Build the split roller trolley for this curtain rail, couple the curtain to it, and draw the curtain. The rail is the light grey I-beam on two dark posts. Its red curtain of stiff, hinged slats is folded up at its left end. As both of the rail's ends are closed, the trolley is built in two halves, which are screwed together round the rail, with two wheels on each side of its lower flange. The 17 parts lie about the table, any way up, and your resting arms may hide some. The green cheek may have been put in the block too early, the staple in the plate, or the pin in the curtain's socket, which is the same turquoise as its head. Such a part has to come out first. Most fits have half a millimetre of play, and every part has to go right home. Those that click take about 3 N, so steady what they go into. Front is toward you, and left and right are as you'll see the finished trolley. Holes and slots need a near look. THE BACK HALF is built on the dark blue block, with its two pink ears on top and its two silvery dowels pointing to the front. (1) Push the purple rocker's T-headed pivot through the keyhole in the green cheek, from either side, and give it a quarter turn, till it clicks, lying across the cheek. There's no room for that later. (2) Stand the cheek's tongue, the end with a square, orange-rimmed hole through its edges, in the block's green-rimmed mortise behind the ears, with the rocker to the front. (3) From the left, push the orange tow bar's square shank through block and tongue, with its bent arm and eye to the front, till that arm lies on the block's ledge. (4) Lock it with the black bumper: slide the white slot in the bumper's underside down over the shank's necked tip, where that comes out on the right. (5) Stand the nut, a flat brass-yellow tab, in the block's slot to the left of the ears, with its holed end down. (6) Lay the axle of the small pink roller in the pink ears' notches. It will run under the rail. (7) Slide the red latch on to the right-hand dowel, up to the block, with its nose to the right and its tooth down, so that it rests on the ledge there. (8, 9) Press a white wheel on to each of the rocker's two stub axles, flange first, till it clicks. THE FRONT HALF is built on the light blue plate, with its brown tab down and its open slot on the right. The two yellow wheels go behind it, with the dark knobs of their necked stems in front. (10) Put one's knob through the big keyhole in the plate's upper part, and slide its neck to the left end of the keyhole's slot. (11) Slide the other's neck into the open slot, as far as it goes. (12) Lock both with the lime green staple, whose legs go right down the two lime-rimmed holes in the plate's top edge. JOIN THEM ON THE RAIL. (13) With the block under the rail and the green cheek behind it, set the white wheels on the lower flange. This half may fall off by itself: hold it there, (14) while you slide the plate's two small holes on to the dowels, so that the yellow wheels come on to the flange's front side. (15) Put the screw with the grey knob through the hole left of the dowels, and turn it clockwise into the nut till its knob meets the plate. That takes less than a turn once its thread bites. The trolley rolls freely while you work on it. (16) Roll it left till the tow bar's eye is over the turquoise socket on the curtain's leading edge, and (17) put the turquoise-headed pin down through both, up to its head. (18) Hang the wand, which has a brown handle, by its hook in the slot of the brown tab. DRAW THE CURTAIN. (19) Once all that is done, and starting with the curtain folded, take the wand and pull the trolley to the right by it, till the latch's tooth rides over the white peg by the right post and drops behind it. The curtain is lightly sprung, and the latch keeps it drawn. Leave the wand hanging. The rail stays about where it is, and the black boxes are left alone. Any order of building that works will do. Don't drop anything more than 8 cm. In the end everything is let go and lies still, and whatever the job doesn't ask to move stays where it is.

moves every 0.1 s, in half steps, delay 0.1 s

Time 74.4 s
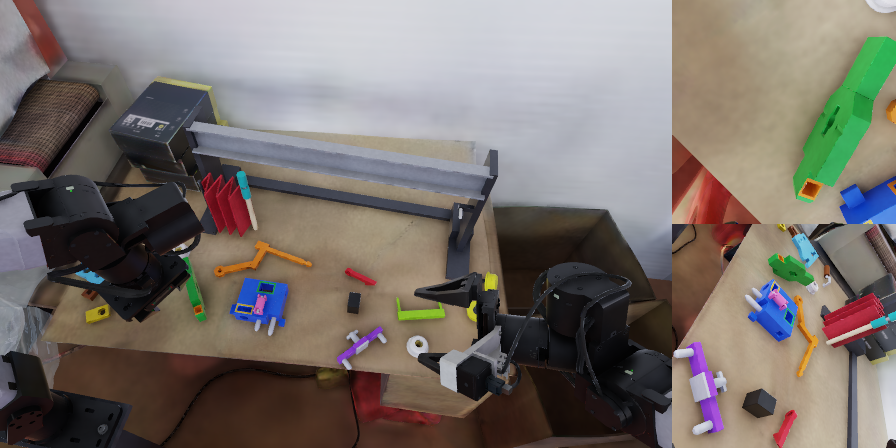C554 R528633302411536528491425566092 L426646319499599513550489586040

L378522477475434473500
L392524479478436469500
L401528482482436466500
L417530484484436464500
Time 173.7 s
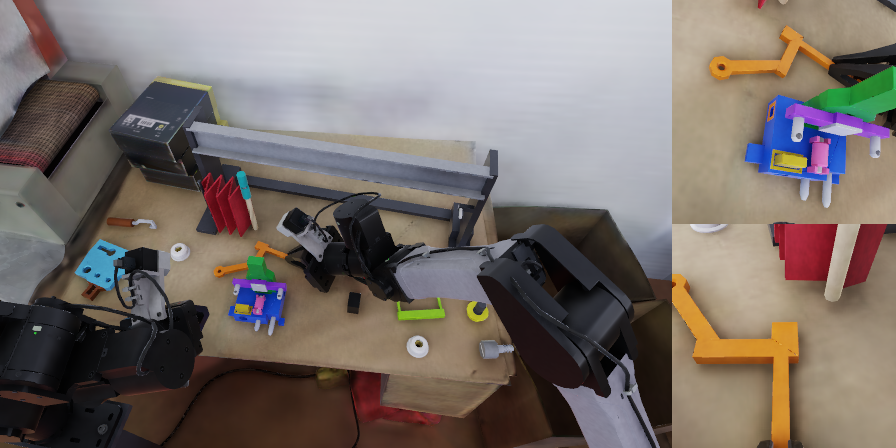C554 R478667349420550533538500592007 L454641312534568565592460494011

L549464498519598523522
L536462488523602525500
L523460477523606525500
L516452468521606523500
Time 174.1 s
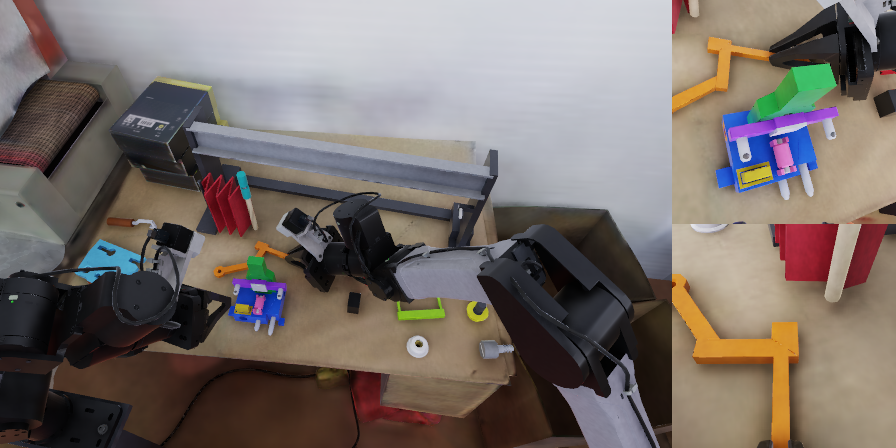C554 R478666349420550533538500592007 L458637313550570552585475453033

L507442457520606519500
L500436448518606516500
L487440440518606514500
L480446437517606512500
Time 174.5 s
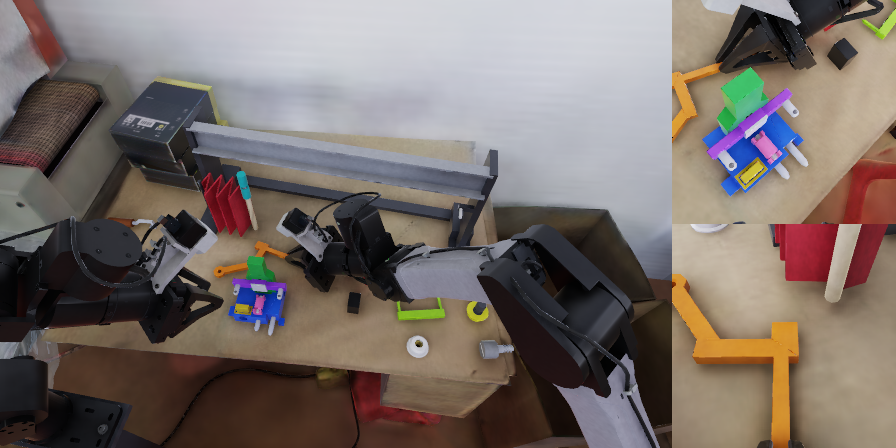C554 R478666349420550533538500592007 L457628311561572533557488419033

L477456443517594510500
L476464449517580508500
L479472455512556501500
L478474463508534497500
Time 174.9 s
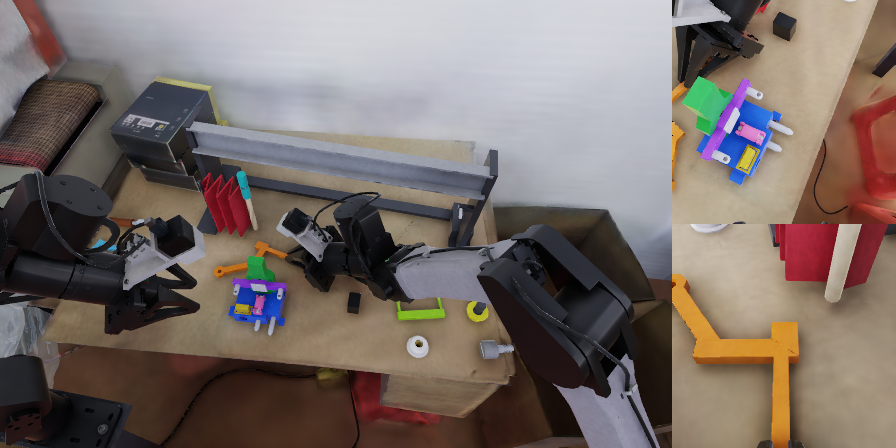C554 R478666349420550533538500592007 L453623307564575516525499403033

L487478472503520492500
L494478481501512490500
L501480488499508490500
L503480488499506490500
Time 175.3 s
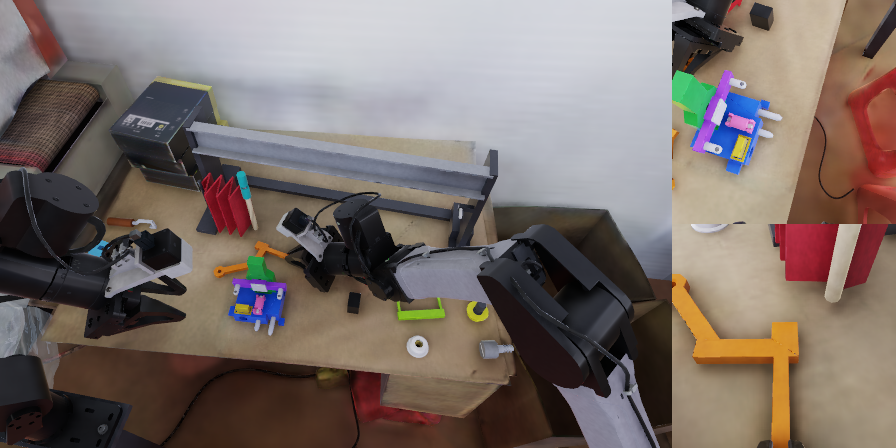C554 R478666349420550533538500592007 L451623305564576513519501402033

L505480491499504490500
L505480491499504490500
L505482493499504490500
L505486495501502494500
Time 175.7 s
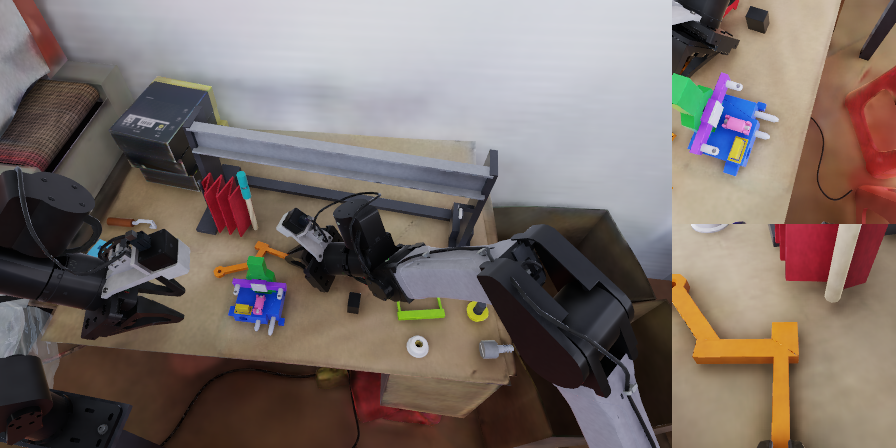C554 R478666349420550533538500592007 L451621304566574511517500402033

L504492499
L504496500
hold
hold
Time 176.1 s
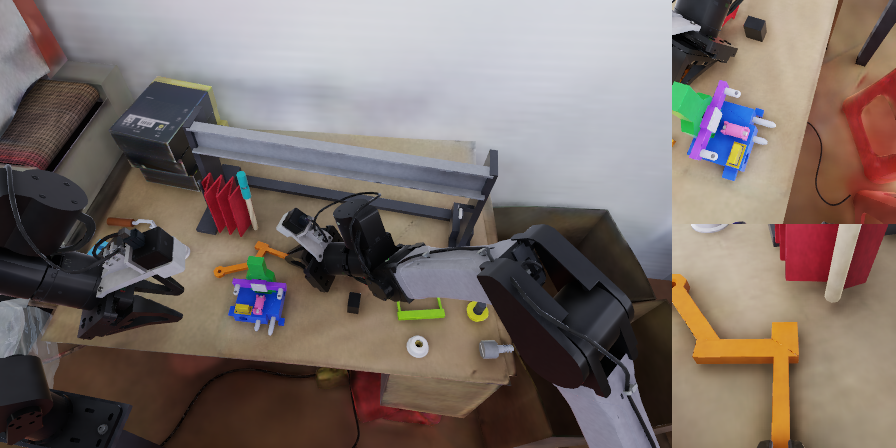C554 R478666349420550533538500593007 L451620304567573511517500401033

hold
R500494498498500498493
R502488496
R504474497496500498493
R507462495495500495493
R514428488493500493493
R519394480493500493493
R526356473
R526326471
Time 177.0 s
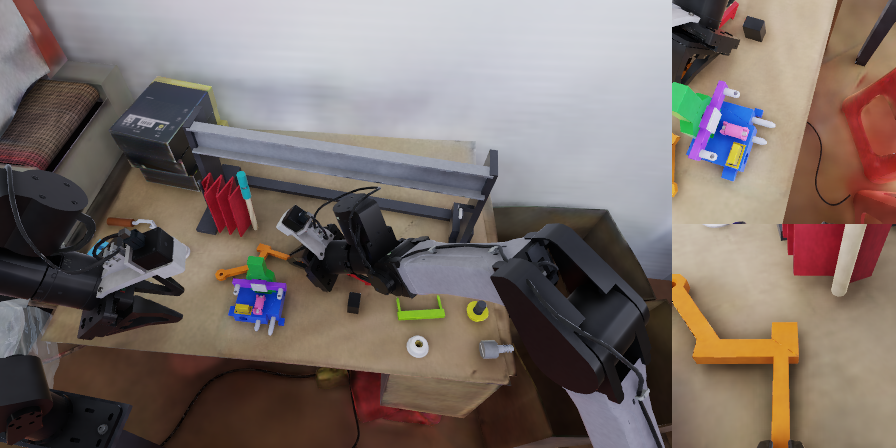C554 R480657346422555530537502593007 L451620304567573511517500401033

R526328465
R527350459
R529368443498498500493
R529374429496494498493
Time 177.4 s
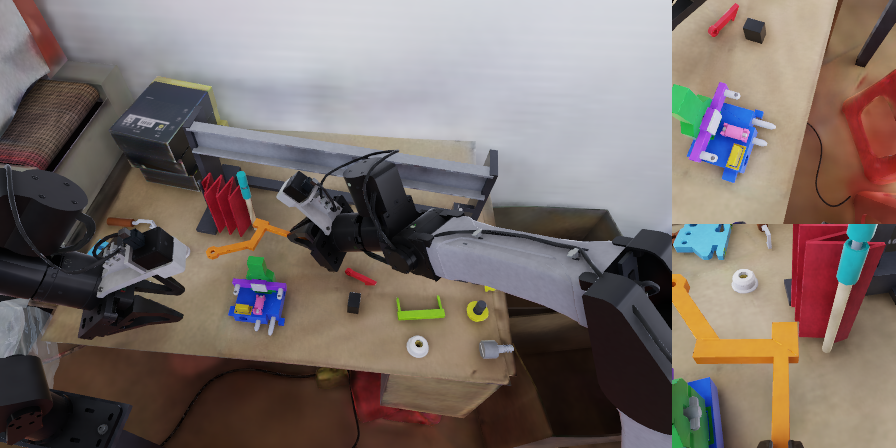C554 R483637343421552531537501593007 L451620304567573511517500401033

R524360404498480504493
R521344382499466510493
R511342360504452521493
R505348345507444525493
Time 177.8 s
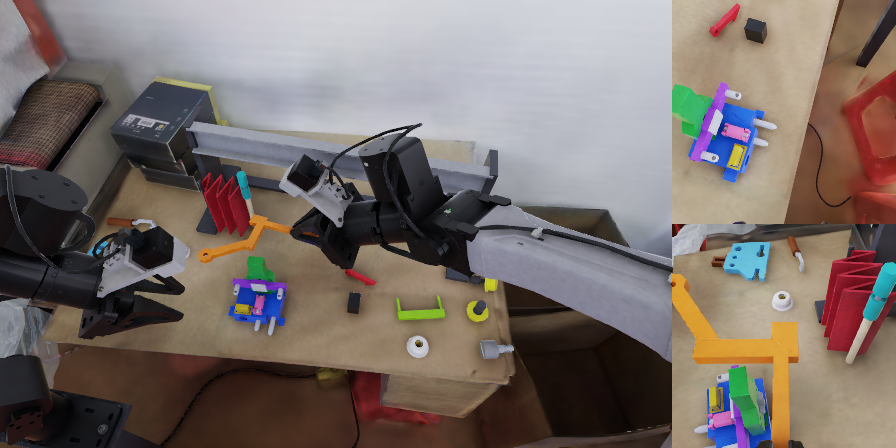C554 R485615327414548519523502597007 L451620304567573512517500401033

R488398333510436531493
R477450328512428534493
R463534373509438527493
R451582423507452523493
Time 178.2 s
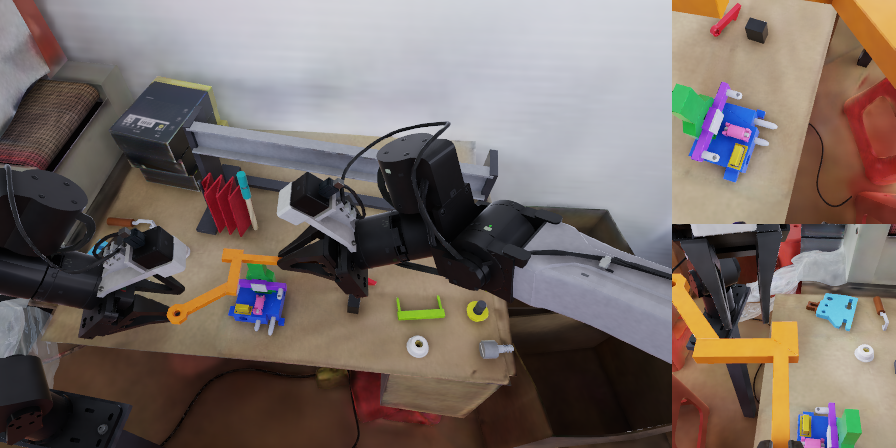C554 R481612305407536492491501600007 L451620304567573512517500401033

R454594482506474515493
R458604515501488506493
R471574525500496502493
R479544522502498502493
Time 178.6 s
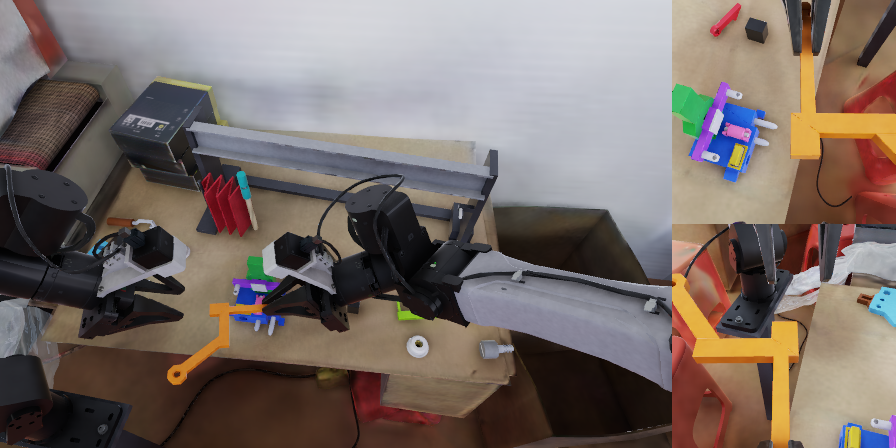C554 R476630306408537484485503599007 L451620304567573512517500401033

R488508515503498504493
R491486509505498507493
R491474505505498509493
R491474505505498509493
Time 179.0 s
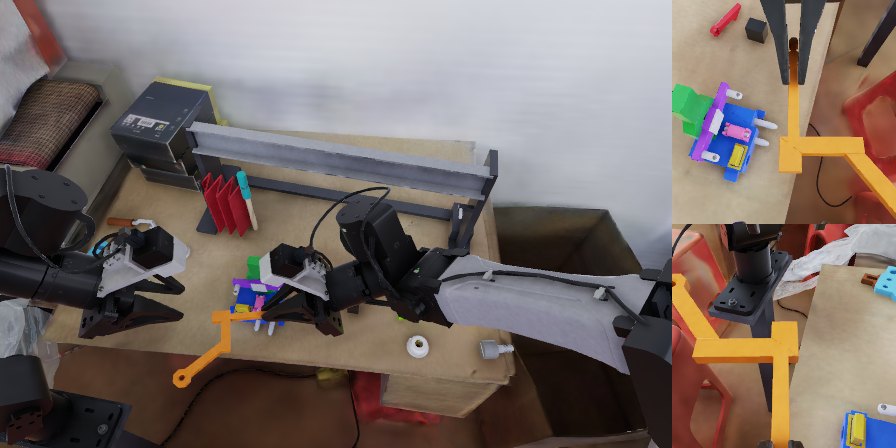C554 R475634307409537484484504599007 L451620304567573512517500401033

R491474505503498508493
R494476503503498506493
R494480503503498506493
R498488502
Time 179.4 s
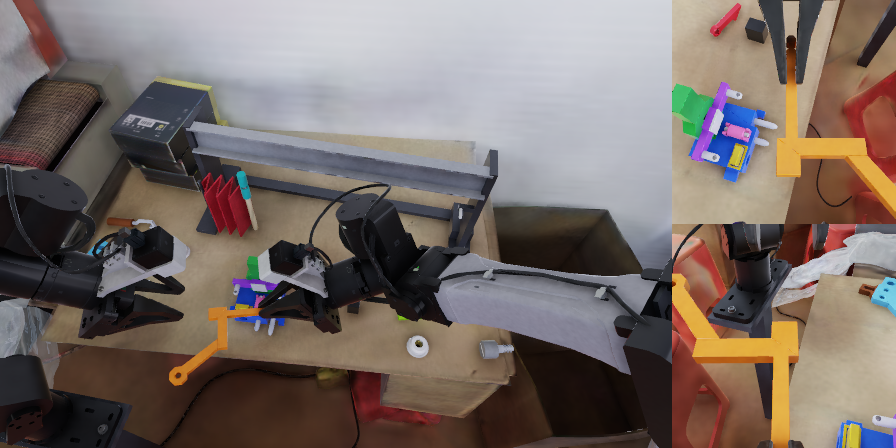C554 R474632307408535484483501599007 L451620304567573512517500401033

R500494502
hold
hold
hold
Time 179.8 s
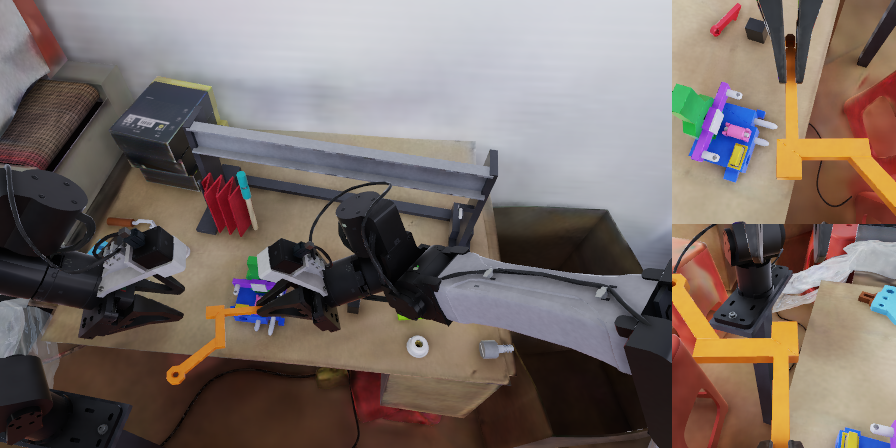C554 R474631307408534483483501598007 L451620304567573512517500401033

L513506506500498496500
L529512512503498492500
L537526511503498494500
L535538506
L530540506498498502500
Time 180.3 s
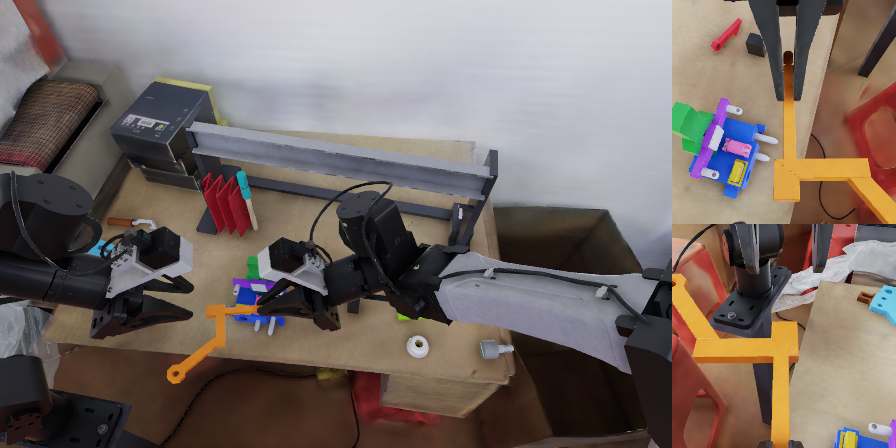C554 R474631307407534483483501598007 L455622304570571512516501401033

L522536505
L514530504498498502500
L508530501
L504520500
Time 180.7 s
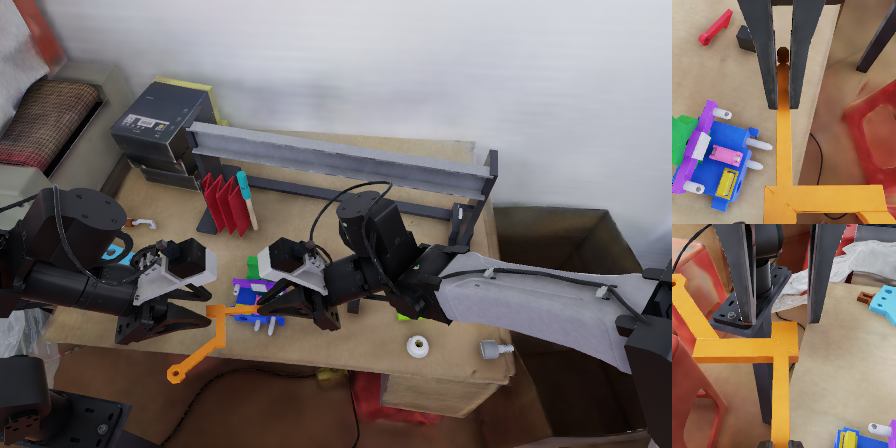C554 R474631307407534483483501598007 L459627304568572511516500401033

L502516500
L498514502
L498516502
L496516501
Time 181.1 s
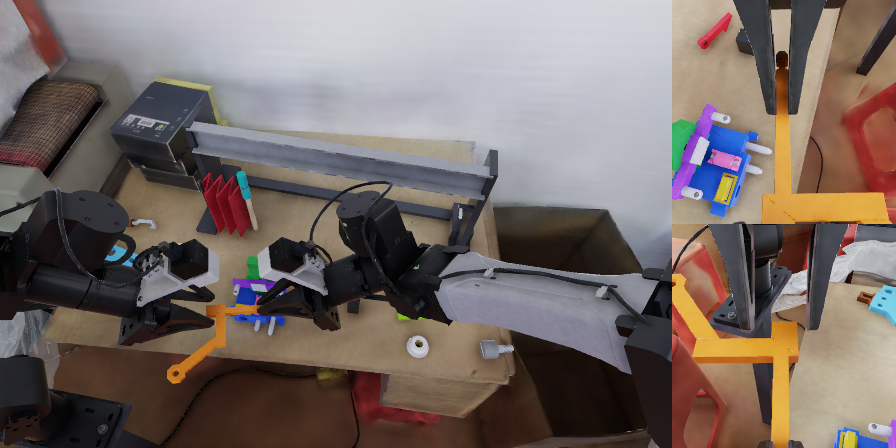C554 R474631307407534483483501598007 L459627304569572511516500401033

L496516501
L496514501
L498508502
hold
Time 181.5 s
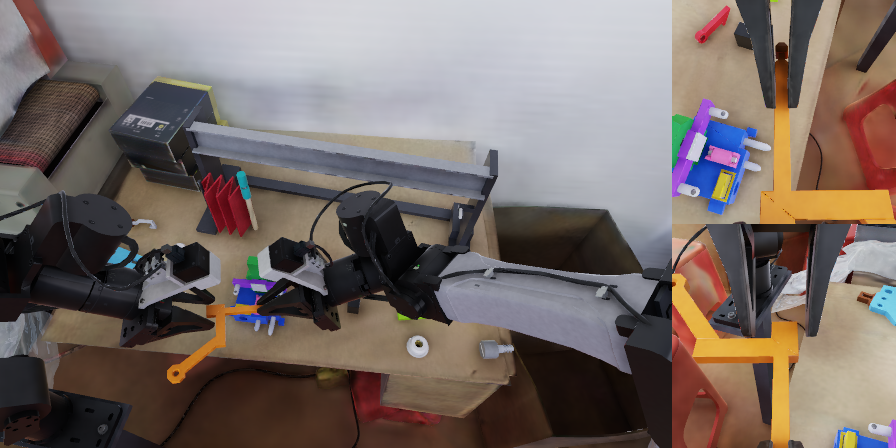C554 R474631307407534483483501598007 L459629304568573511517500401033

hold
L500500502500500502473
L500500500500500502473
L500498500500500500487
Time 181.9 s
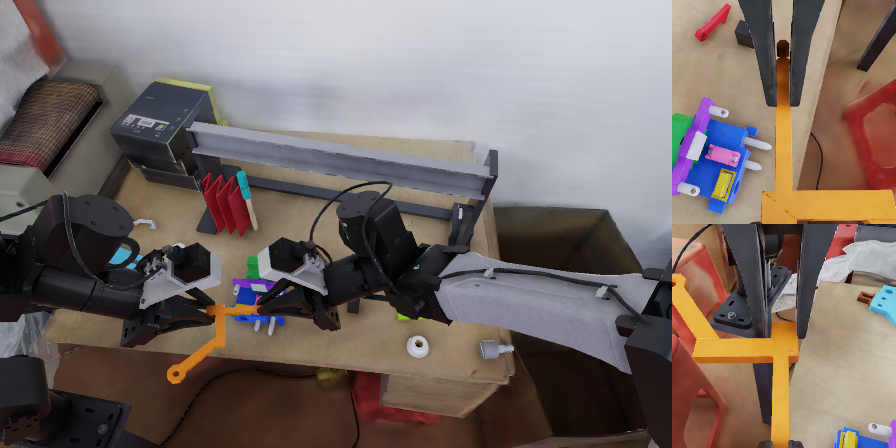C554 R474631307408534483482501598007 L459629305568573512517500401014

L498498498500500500492
L498498498500500500492
L498498498498500500492
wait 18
R500500500500500500515
R500500500500500500515
R500500500500500498512
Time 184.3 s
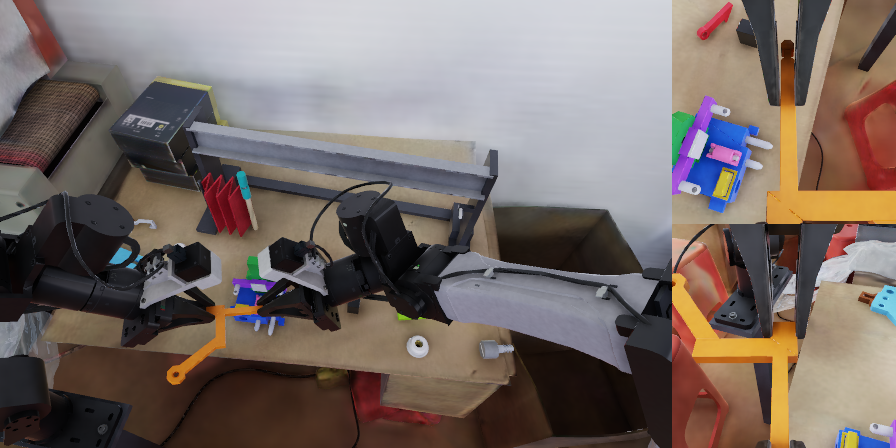C554 R474631307407534483483501598021 L458630304566574510517498401014

L505492505
R502506496 L509490507507500495490
R502508496 L509490507507500495490
R513506494 L509490509507500495490
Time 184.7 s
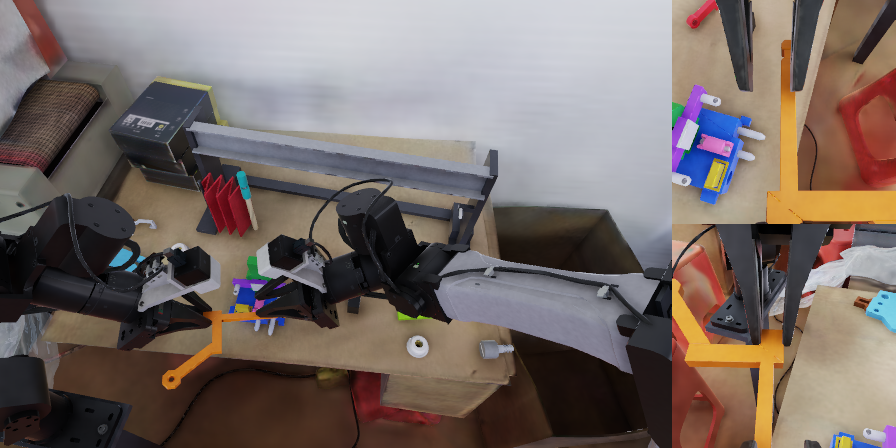C554 R474630308407533484483500599021 L458630303566575509517497401014

R523504493496496498500 L509490509507500495490
R537498496 L507492509504500497490
R549492496496496498500 L507492509
R558486491494494497500 L505494507
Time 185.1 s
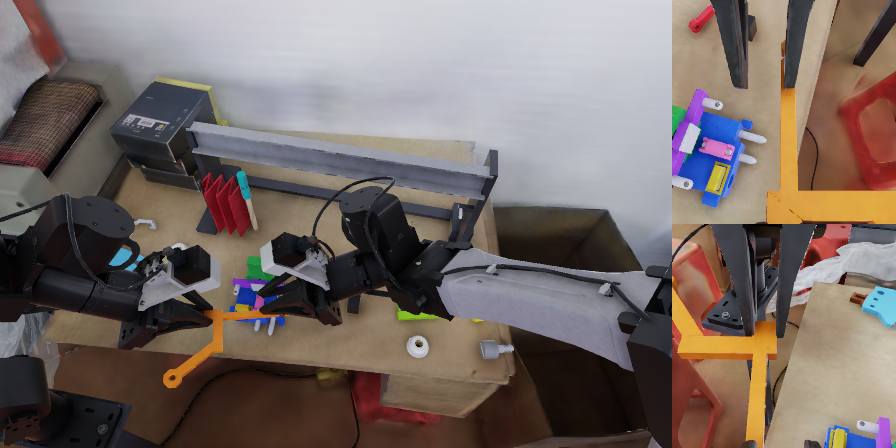C554 R477630311407535486485500599021 L458629304567573510517498401014

R561480481494492499500 L505496505
R561480477494490499500
R561482475494490499500
R567488480494494497500 L498504500
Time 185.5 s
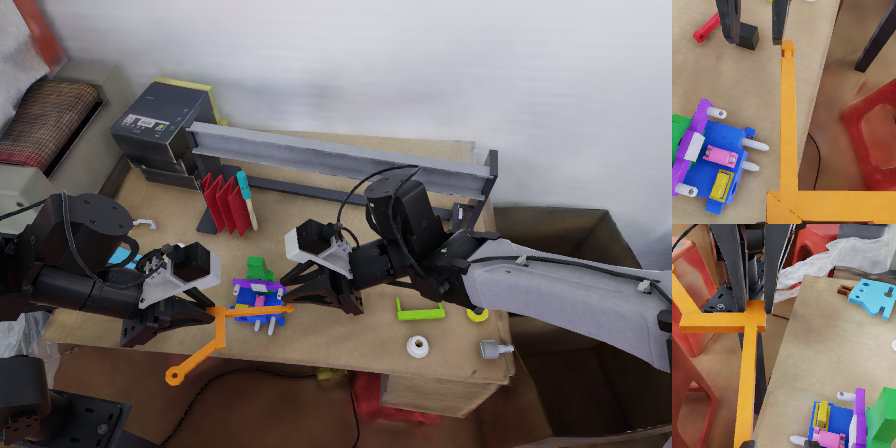C554 R484627313407535487486500599021 L459628304568572511516499401014

R572494485493498495500 L498504500
R570512523494516485516 L470508464498518518490
R565528558496530479516 L440510428496536534490
R503544577497538477509 L401522437488546531490
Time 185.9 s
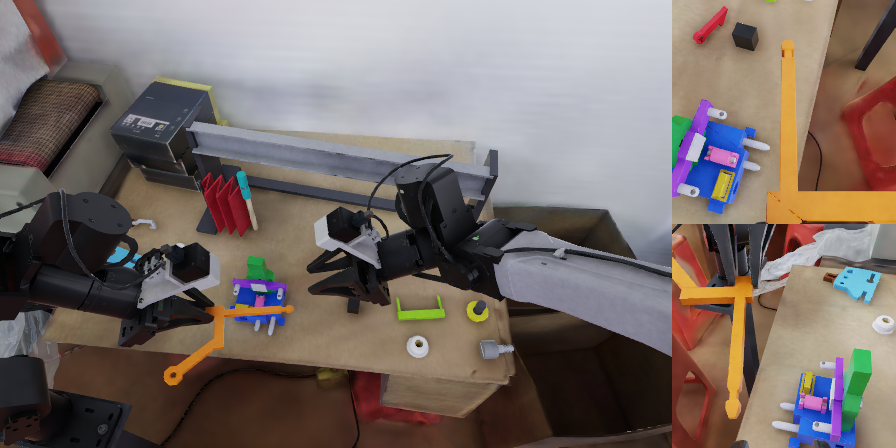C554 R494628320409540497497500600037 L457627301565576506508502400014

R443552586499542478500 L368538458479552524490
R403554567498532482500 L361558515483542506490
R396562544496526485500 L381566536489544489490
R429550519495516491500 L407588551497548475490
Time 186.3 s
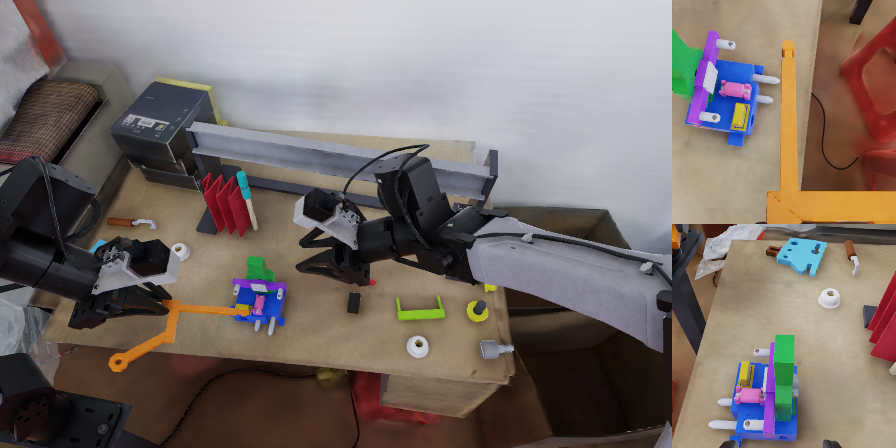C554 R483634328413548508509498600037 L438630312561579505504504400015

R452532512496508498500 L426610561502548470490
R474514511 L453616567507540461490
R485506508 L479608576514530451490
R490506503 L508594565514516453490
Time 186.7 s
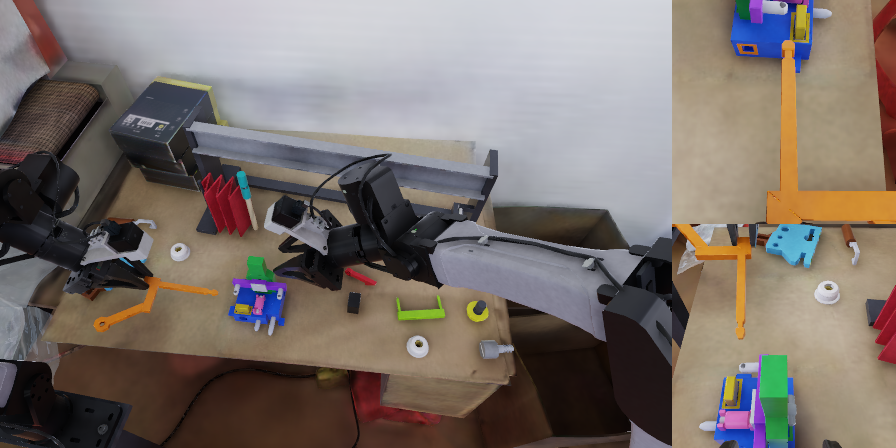C554 R478637330414550511512499599037 L424651329568573495491502400015

R490508501 L526586554505506458490
R490508501 L531556524496500469490
R490508501 L529534495487498478490
R492508499 L525514477482498484490
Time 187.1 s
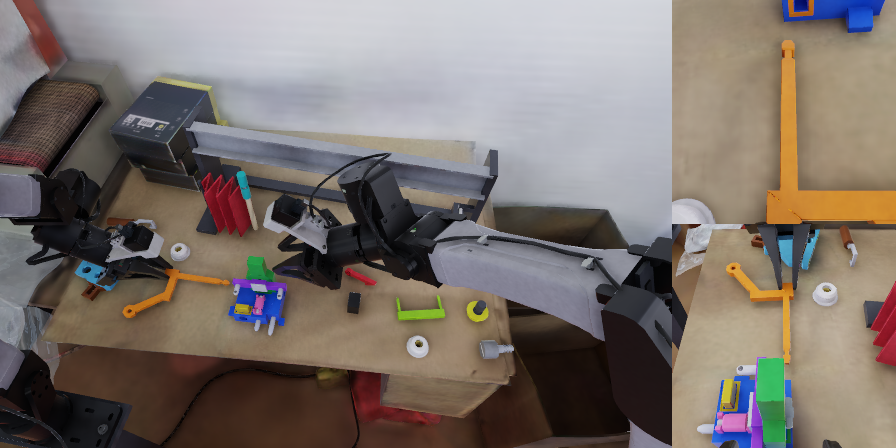C554 R478637330414550511512499599037 L425664340575566498488510401015

R494506497 L522506466478498485490
R496502500 L521504458473498487490
L520504454471498488490
L518502454471498488490
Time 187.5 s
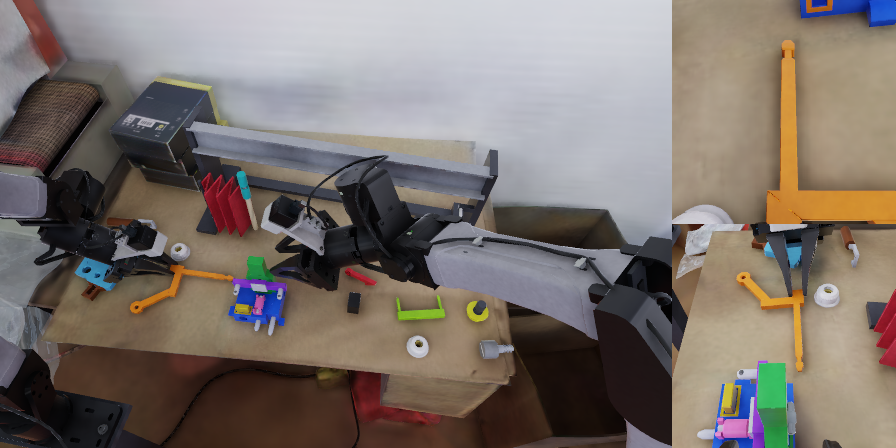C554 R477638330414549511512500599037 L426665341576565499488513402015

L516502454471498490490
L514502453471498490490
L514502453471498490490
L514502455473498491490
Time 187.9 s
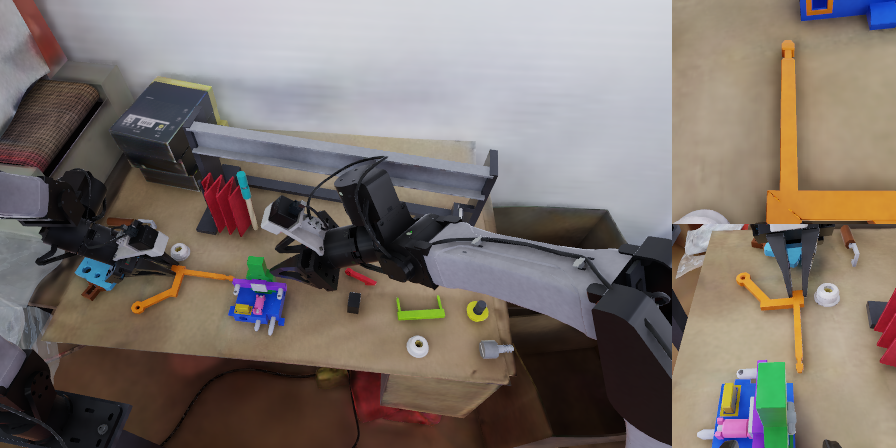C554 R477638330414549511512500599037 L427665341577564498488511401015

L509500457477498493490
L506498467480498496490
L502498480488500497490
L501498490494500499490
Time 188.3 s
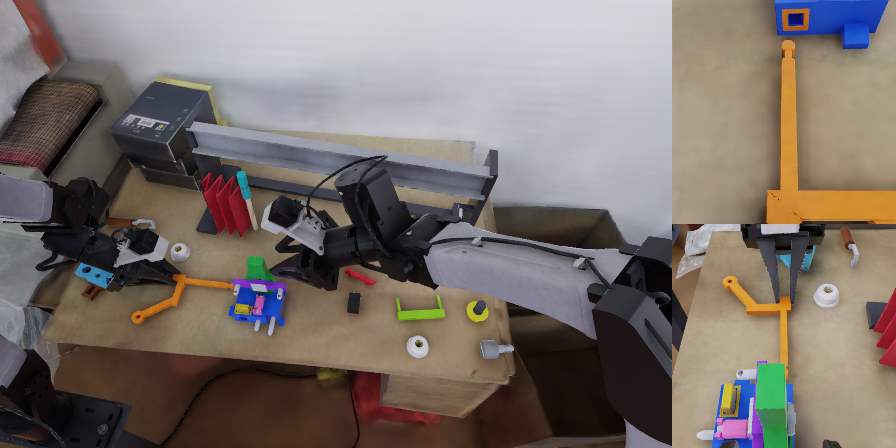C554 R477638330414549511512500599037 L428665336579561493489502401014

L500500496
L498500500
hold
hold
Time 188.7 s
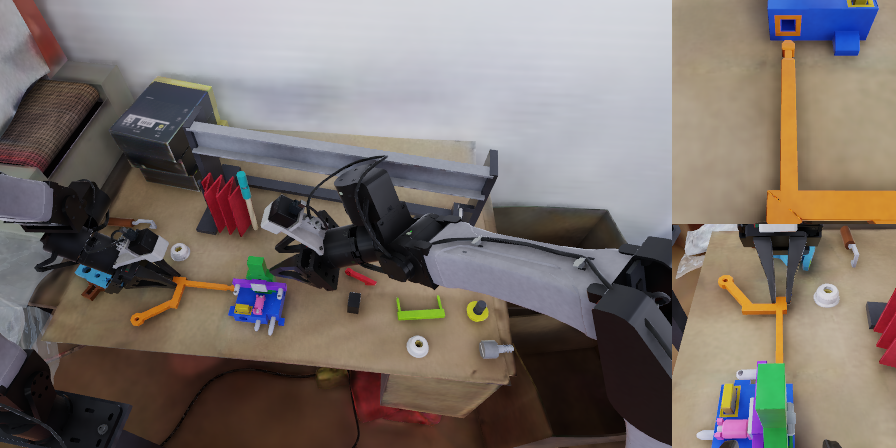C554 R477638330414549511512500599037 L429665335579561491489500401014

hold
hold
R482510502
R461520503502502498500
R453526502
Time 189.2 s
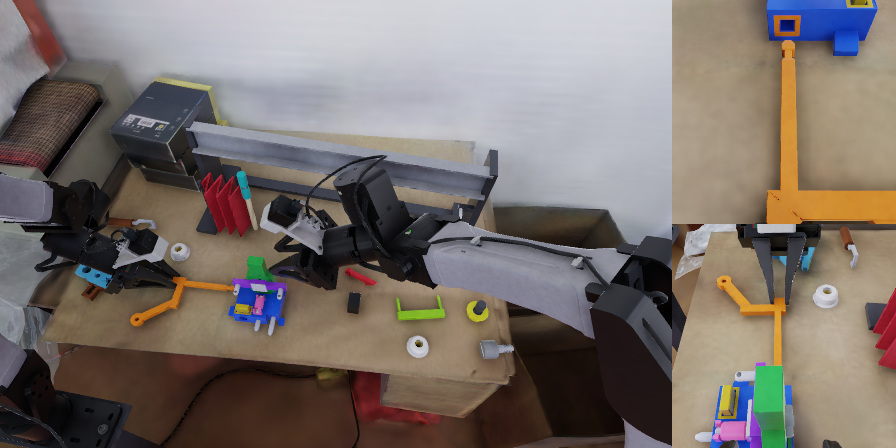C554 R473640331414550511512499599037 L429665335579561491489500401015

R456528497
R470516498500500500500
R477506503
R485498504
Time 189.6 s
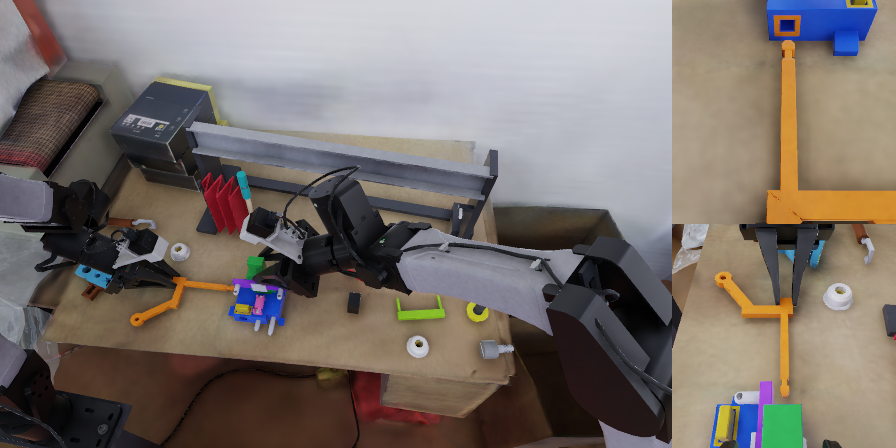C554 R469644330415551510511499599037 L429665335579561491489500401015

R492496501
R494498499
R496498500
R496498500
R496498500
hold
